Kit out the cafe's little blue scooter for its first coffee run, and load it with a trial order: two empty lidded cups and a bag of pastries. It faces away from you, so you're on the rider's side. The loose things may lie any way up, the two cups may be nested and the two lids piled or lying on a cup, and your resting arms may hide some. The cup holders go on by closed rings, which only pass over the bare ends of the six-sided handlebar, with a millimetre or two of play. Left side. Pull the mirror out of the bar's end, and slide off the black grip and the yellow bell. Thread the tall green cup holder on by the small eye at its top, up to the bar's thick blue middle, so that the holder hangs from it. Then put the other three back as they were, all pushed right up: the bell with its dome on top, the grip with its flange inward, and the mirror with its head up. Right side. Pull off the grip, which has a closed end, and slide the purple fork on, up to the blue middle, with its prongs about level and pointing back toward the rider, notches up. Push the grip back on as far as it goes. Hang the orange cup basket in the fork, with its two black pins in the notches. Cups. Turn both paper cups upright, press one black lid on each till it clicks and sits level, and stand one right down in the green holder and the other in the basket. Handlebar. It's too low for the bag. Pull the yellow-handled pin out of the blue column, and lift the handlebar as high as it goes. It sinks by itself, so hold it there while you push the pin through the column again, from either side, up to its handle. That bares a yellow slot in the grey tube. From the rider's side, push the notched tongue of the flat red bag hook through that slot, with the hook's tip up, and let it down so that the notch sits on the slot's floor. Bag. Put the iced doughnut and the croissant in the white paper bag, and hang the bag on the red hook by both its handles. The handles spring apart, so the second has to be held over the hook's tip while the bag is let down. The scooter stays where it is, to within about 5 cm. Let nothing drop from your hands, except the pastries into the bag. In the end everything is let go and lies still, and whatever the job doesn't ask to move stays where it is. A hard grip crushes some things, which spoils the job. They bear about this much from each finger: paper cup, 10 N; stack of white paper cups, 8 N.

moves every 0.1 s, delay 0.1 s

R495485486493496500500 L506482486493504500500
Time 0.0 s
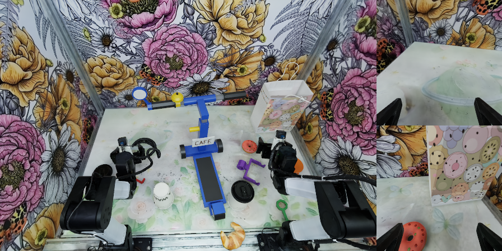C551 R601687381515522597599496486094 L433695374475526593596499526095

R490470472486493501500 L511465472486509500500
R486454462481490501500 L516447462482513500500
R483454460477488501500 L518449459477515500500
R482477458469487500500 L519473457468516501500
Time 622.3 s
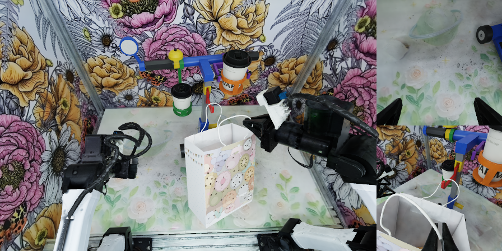C551 R541609339435539565571501571007 L445664333505582557600501490094

R487513523498495497500
R486511523498495497500
R487509523499495497500
R487506523499496497500
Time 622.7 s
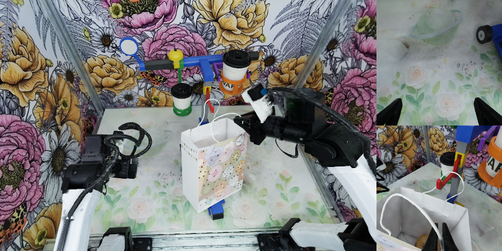C551 R537616347435545561569501573007 L445664333505582557600501490094

R490502523499498498500
R493496523499500498500
R496495521499502497500
R499495513499502498500
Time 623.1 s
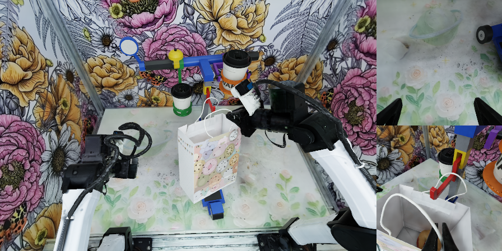C551 R534617355436548560568501573007 L445664333505582557600501490094

R501499510497503496500
R504501510496504496500
R504500513496504496500
R505504509496504496500
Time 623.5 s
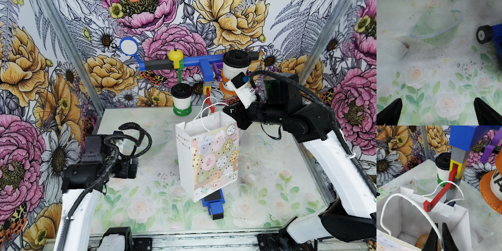C551 R532616359437550559569501572007 L445664333505582557600501490094

R506505507496504496500
R507505507496505496500
R507503509497505496500
R506503510497505496500
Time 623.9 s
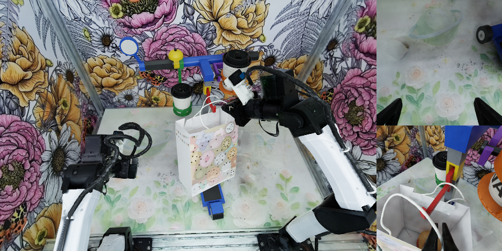C551 R531616361439552559570501571007 L445664333505582557600501490094

R506504510496505495500
R507504508497505496500
R508505505497504496500
R509506501497504497500
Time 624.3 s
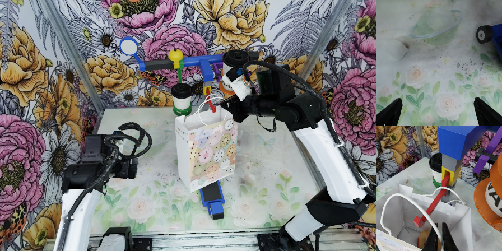C551 R531616364440554560571501571007 L445664333505582557600501490094

R508504501497504497500
R508503502498504498500
R507503502498504498500
R507504502498503498500
